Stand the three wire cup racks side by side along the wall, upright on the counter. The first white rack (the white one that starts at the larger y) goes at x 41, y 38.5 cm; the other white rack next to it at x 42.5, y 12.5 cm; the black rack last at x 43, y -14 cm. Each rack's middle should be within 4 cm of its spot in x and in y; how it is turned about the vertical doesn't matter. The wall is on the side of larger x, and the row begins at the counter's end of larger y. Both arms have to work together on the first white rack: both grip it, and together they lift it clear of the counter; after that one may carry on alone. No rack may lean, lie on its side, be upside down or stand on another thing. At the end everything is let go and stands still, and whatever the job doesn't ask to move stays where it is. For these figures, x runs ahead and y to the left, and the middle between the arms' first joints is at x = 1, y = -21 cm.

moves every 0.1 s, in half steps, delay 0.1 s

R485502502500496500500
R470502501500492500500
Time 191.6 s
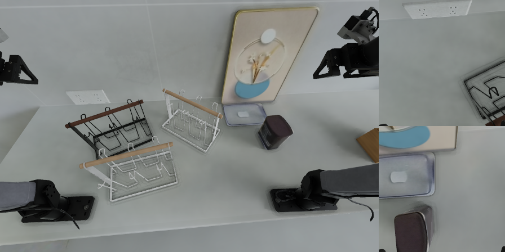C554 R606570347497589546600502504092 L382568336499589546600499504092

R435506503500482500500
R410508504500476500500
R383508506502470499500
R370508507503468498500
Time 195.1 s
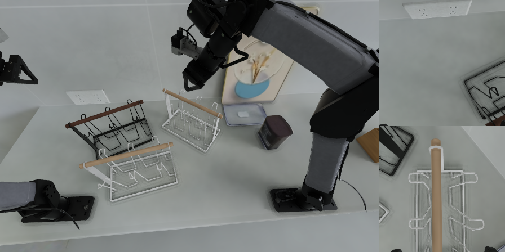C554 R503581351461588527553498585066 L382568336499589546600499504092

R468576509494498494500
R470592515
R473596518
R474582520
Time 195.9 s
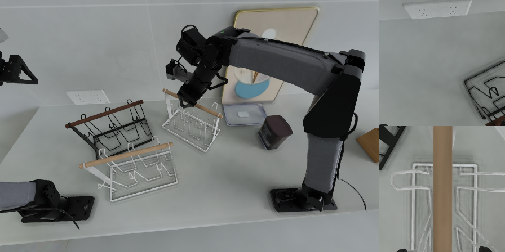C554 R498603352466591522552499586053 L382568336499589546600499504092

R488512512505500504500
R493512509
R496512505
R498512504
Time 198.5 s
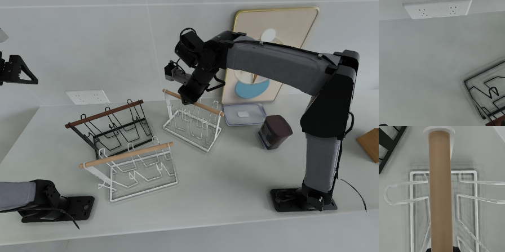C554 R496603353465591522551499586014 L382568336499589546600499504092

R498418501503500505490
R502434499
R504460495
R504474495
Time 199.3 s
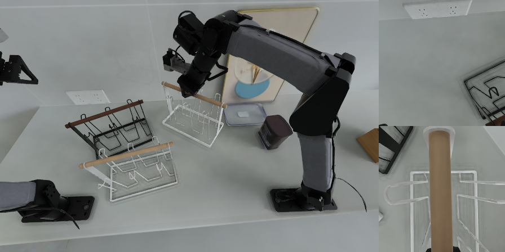C554 R497595353466592521551499586014 L382568336499589546600499504092

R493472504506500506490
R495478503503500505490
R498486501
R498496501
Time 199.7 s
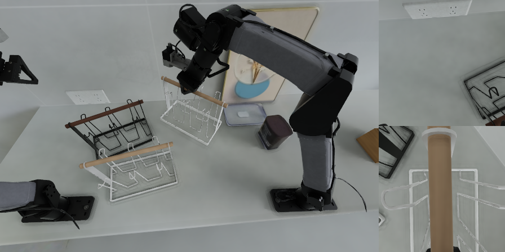C554 R496591354463590523551499586014 L382568336499589546600499504092

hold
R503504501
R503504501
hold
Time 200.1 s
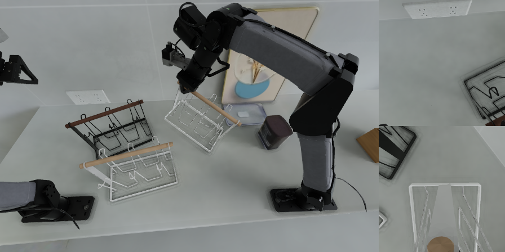C554 R496591354463590523551499586014 L382568336499589546600499504092

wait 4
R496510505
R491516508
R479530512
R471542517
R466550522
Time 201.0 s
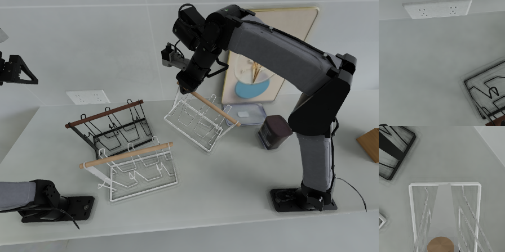C554 R494593355463590523551499586014 L382568336499589546600499504092

R465554520
R467558519
R470562515
R473562513
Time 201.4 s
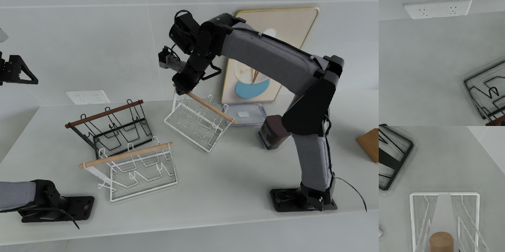C554 R491596357461589524552499585014 L382568336499589546600499504092

R476564510497498495490
R482560506497498495490
R486558504496498493490
R489554502496500493540
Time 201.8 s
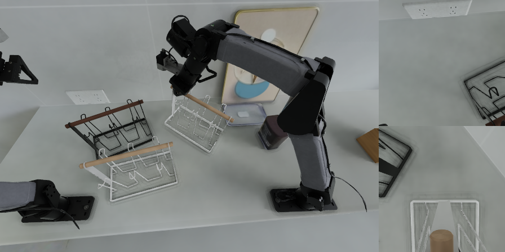C554 R489598359460588525552499585014 L382568336499589546600499504092

R491552501496498493540
R492552498495498491534
R495544496495498491507
R497538495496498493500
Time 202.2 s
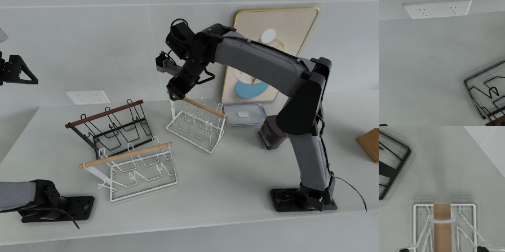C554 R488601360460588525552499585055 L382568336499589546600499504092

R497534495496498493500
R497530495496500493500
R500522496
R502512499
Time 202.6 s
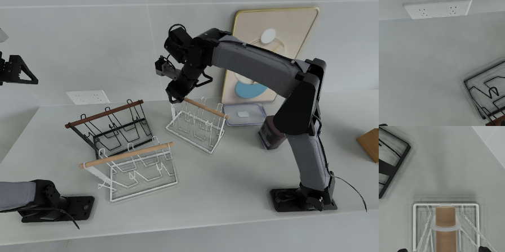C554 R487605359462590523551499586057 L382568336499589546600499504092

R504498500
R509484499
R511472496
R525448488
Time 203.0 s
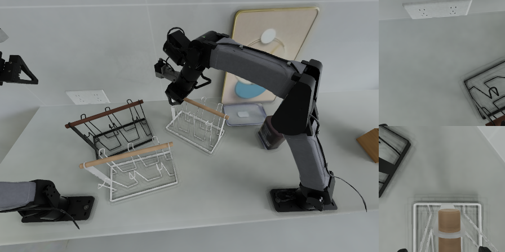C554 R487606359463590523551499586057 L382568336499589546600499504092

R541424478499500498500
R566400462498500497500
R589372446
R599360440500500500506
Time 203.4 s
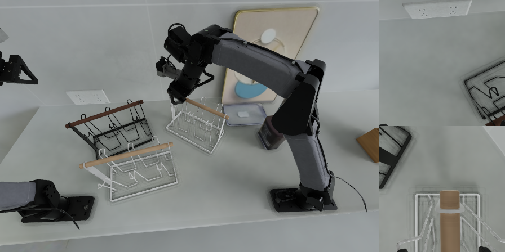C554 R491602356466592521551500586057 L382568336499589546600499504092

R603358438502500503506
R590394447501500502506
R575434461
R552468474
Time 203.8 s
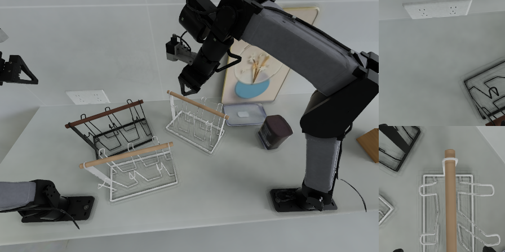C554 R501583349463590523551499586064 L382568336499589546600499504092

R537484483
R530484487
R526480489
R524478490
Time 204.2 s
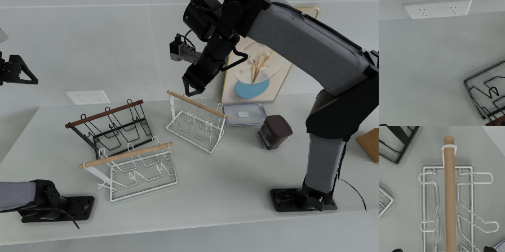C554 R503583347465591522552499586065 L382568336499589546600499504092

R524478490
R522478490
R516476491
R508484493
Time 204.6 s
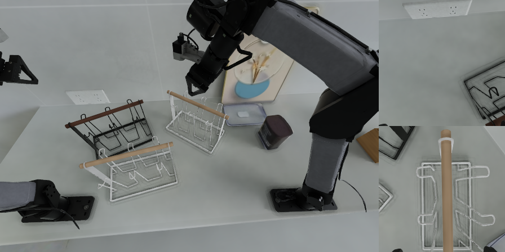C554 R506581347466591522552499586065 L382568336499589546600499504092

R501496497
R497504502
R497504502
R497504502
R497504502
R497504502
R497504502
R497504502
R496504500
R496504500
R489516509
R482530517
R474556527498498497500
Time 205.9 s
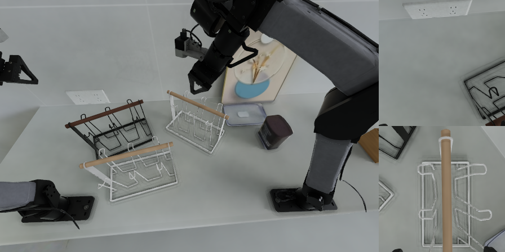C554 R507580346465591522551499586065 L382568336499589546600499504092

R466582534497496495500
R464602533498496497500
R464608530
R467592526
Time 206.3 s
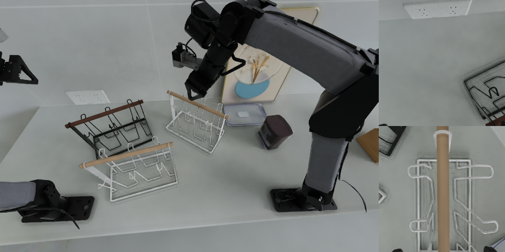C554 R505591349469593519551499586065 L382568336499589546600499504092

R464570526505498509500
R468546524506500510483
R473532521506500510483
R477518516505500509490
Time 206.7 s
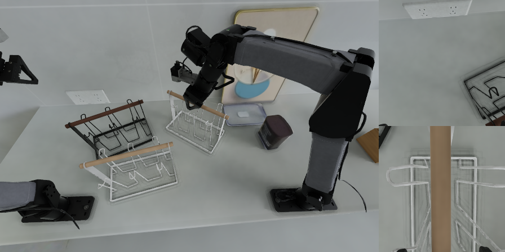C554 R503603350470594519550499586054 L382568336499589546600499504092

R481512511504500507500
R486506508
R490508506
R490508503
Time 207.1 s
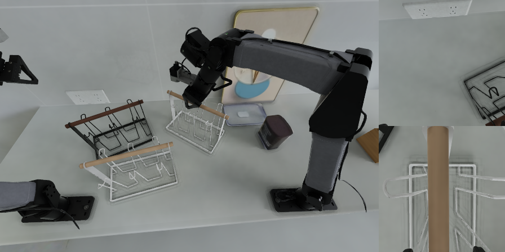C554 R502604352468593520550499586049 L382568336499589546600499504092

R492508502
R492506502
R494506501
R496502500
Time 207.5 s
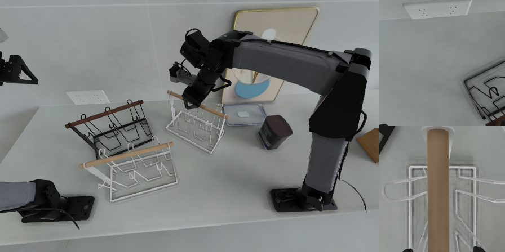C554 R501604352467592521550499586049 L382568336499589546600499504092

R497504499
R499504498
R499504498
R501504497
R502504499
R502504499
R500504500
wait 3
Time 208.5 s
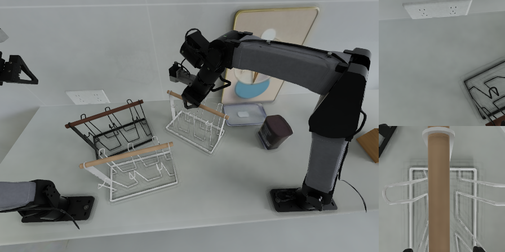C554 R501605352466592521550499586049 L382568336499589546600499504092

hold
hold
hold
R500500500500500500460
R500500500499500498460
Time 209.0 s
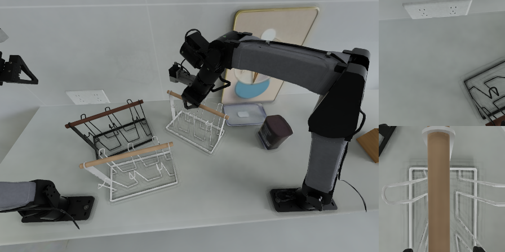C554 R501605352467592521550499586039 L382568336499589546600499504092

R500500500500500500471
R502498499499498498486
R502498499499500498486
R502498499500500500486
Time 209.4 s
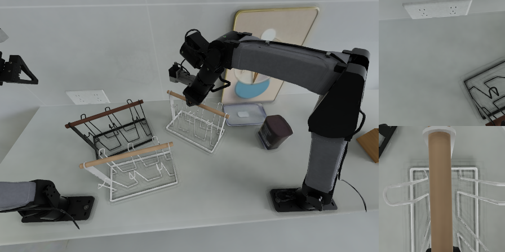C554 R501605352466592520550499586014 L382568336499589546600499504092

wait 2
R502492499
R502486499
R502466499
R502446499
R503428498
R503412498
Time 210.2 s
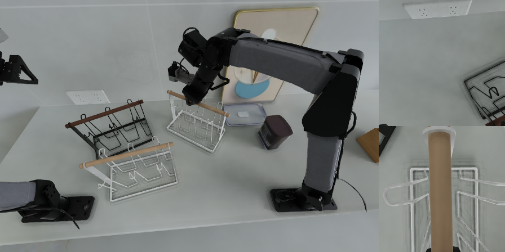C554 R501603352469593518550500586014 L382568336499589546600499504092

R502418499505500504490
R502432496505500504490
R504456495
R506472494
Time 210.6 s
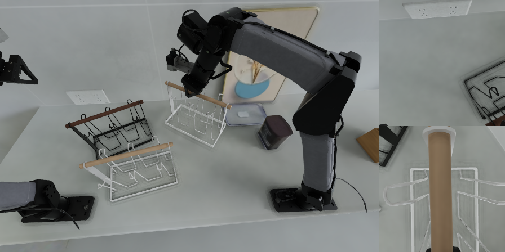C554 R500594353468593519550500586014 L382568336499589546600499504092

R503474498
R498470501506500506490
R495468503507500508490
R493466504508500509490
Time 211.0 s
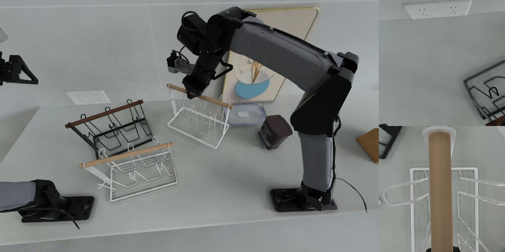C554 R501595352470594517550500586014 L382568336499589546600499504092

R494470506507500508490
R498474504506500506490
R497478502506500506490
R500486500
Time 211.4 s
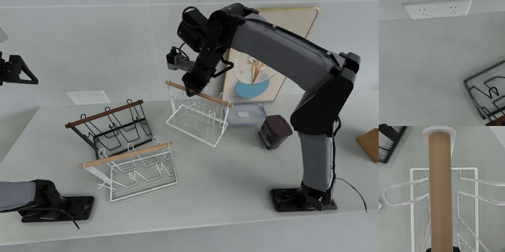C554 R501593352469593519550500586014 L382568336499589546600499504092

R500490500
R501490502
R500490500
R501490502
R500490500
R500490500
R502492499
R503496501
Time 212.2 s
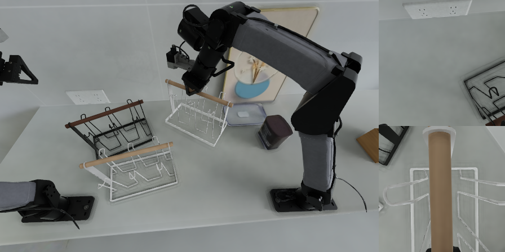C554 R501592353467593520550499586014 L382568336499589546600499504092

hold
hold
R500504500
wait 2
R508504490500494500490
R516504479500490500490
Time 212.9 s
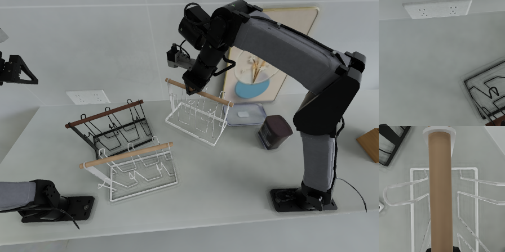C554 R501591352467592520550499586014 L382568336499589546600499504092

R534502455500478500490
R545490434502468503490
R554486418501456506490
R557486411502448508490
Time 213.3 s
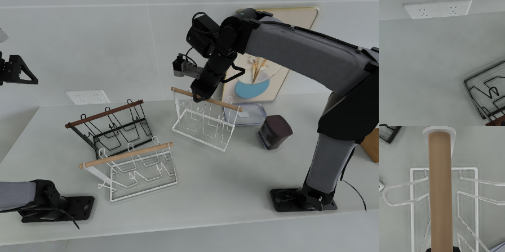C554 R510593343468594515540499592014 L382568336499589546600499504092

R546500424501450509490
R536516439499454505490
R519530461498466504490
R506538475498474504490
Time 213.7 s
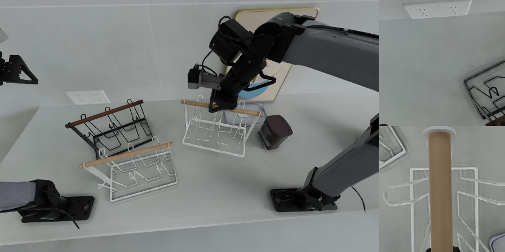C554 R518593332464593510522498598014 L382568336499589546600499504092

R496534486496482505490
R493524492497488506490
R490512499497492506490
R492504498497494506490
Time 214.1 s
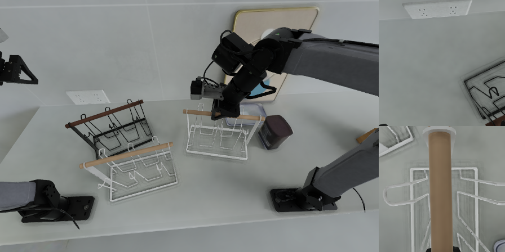C554 R520599330464593507514498599014 L382568336499589546600499504092

R492500498496496505490
R494500494496496505490
R496502493495498503490
R496502493493496504490
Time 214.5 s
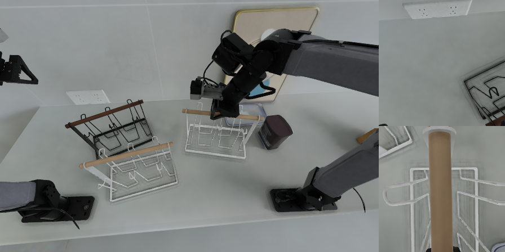C554 R519598330463592508513497599014 L382568336499589546600499504092

R497502495495498503490
R498502497
R498502497
R499504498
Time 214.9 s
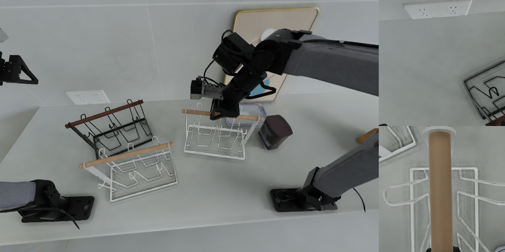C554 R519598330461592506512499599014 L382568336499589546600499504092

R499504498
hold
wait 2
R500514504 L507502496500504500500
R501524509 L513502495502506499500
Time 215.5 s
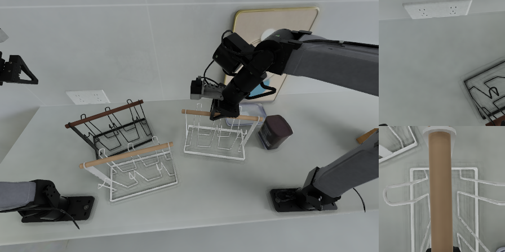C554 R519598330461592505512499599014 L382568336499589546600499504092

R500534512 L530504487501514497500
R499536514 L544506481502520496500
R495532512 L564504472506530494500
R493526511 L579504465508538490500
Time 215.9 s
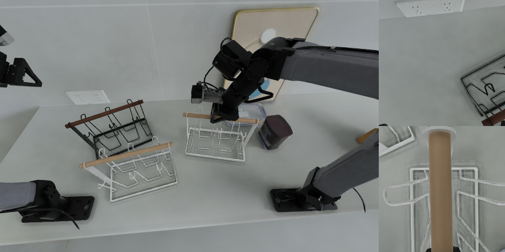C554 R520603330462592505512500599014 L385569335501589545600499499092

R492516510501498502540 L591506461511546487500
R493510509501500502540 L596506462511548487500
R496510505499500498535 L602508464513552486500
R503512501498500497508 L603506465513552486500
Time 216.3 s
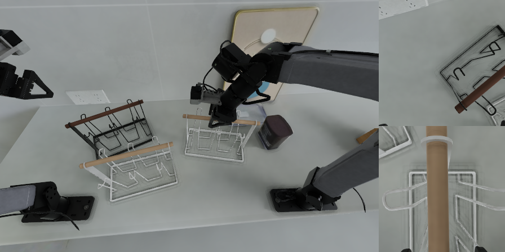C554 R518604331459591506512499599053 L398571328514588545598495479092

R508500498497500495500 L601506466513552483493
R511486498497500495500 L599504467513552483493
R517452497497500495500 L599504467513552483492
R523420496497500495500 L601504466513552483500
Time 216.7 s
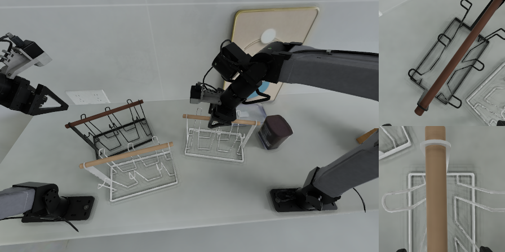C554 R518603332459591507512498599059 L413574321531585542588490454085

R521410488497498495500 L600504465514550480495
R520422474496494493500 L598502466514550480500
R501454451501484497500 L598500466513548479494
R479474433506476503500 L599498467511548480500
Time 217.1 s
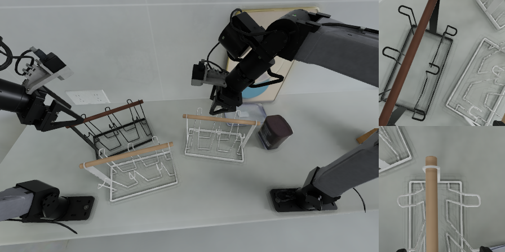C554 R518588333455589510511494599059 L427577314546582534572488432078

R451490408517464513500 L601500466511546480495
R429496395525456523500 L601498466510546478500
R414494400533456532500 L596496467509542476495
R400484412538458541500 L593494469509538476500
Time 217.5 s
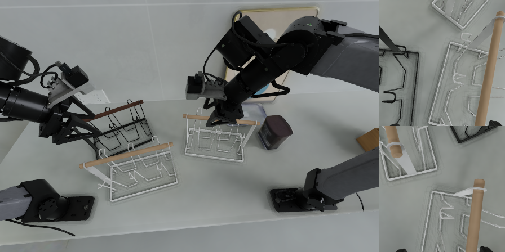C554 R511586318447585507492487599059 L442580308558579522551487415072

R402480428538464541500 L583492475508534479495
R406476439538468541500 L573492478505528481500
R425476463532480535500 L557492487504520484500
R442480481528488528500 L547496489501516486500
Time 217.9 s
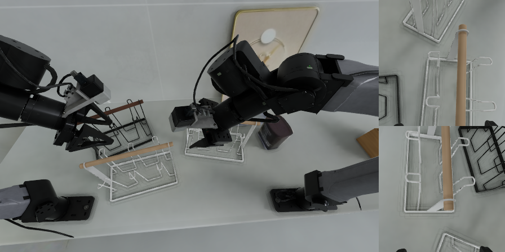C554 R498585301431572502472471592059 L452580303565574515534488407067

R463482501520498518500 L534496494500510488500
R478484510516502511500 L524494498498508489500
R488490512511506507500 L519494496499506491500
R494496510509506504500 L516496495498504492500
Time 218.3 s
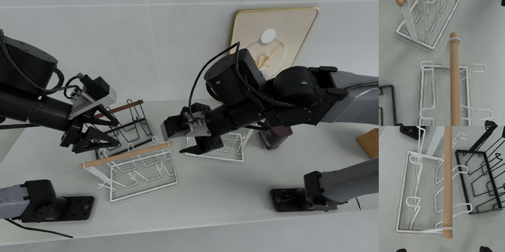C554 R492583299424565503471462588059 L456580302568573513530489405067

R496500509508506502500 L514496496498504492500
R498502508507506500500 L514496496498504492500
R500502507504504500500 L511496496499504494500
R499502505 L508496498
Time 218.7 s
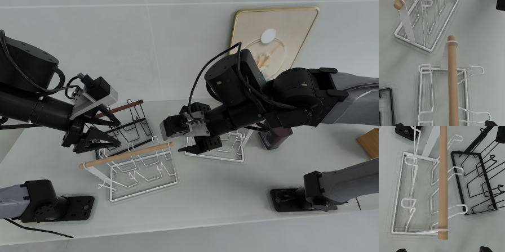C554 R492583300424564505472460587059 L457580302569571512529488405067

R499502503 L504498500
hold
hold
hold
